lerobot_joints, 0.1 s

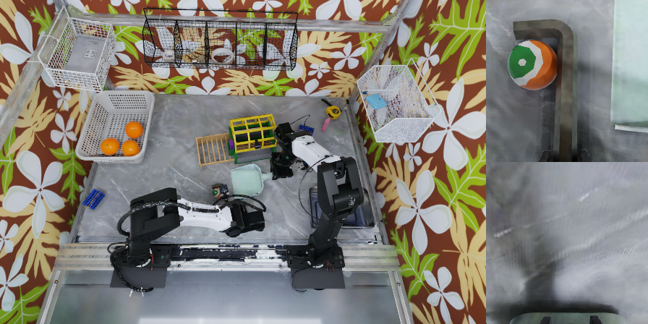R joints 17 105 71 -55 -13 98, 305 -169 50, -4 24 -97, -99 -16 0, 24. L joints -77 111 64 -43 -40 -92, 177 13 26, 63 15 -76, 23 -97 1, 16. Camera -161 -26 981, 49 -2 -87, 0 -100 2
{"right_j1.pos": 16.5, "right_j2.pos": 104.7, "right_j3.pos": 71.1, "right_j4.pos": -54.7, "right_j5.pos": -13.4, "right_j6.pos": 98.1, "right_grip.pos": 26, "left_j1.pos": -76.8, "left_j2.pos": 110.7, "left_j3.pos": 63.7, "left_j4.pos": -43.3, "left_j5.pos": -40.2, "left_j6.pos": -92.5, "left_grip.pos": 18}

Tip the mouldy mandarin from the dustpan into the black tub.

{"right_j1.pos": 16.5, "right_j2.pos": 104.8, "right_j3.pos": 71.1, "right_j4.pos": -54.6, "right_j5.pos": -13.4, "right_j6.pos": 98.1, "right_grip.pos": 0, "left_j1.pos": -76.8, "left_j2.pos": 111.3, "left_j3.pos": 63.6, "left_j4.pos": -43.4, "left_j5.pos": -40.4, "left_j6.pos": -92.1, "left_grip.pos": 0}
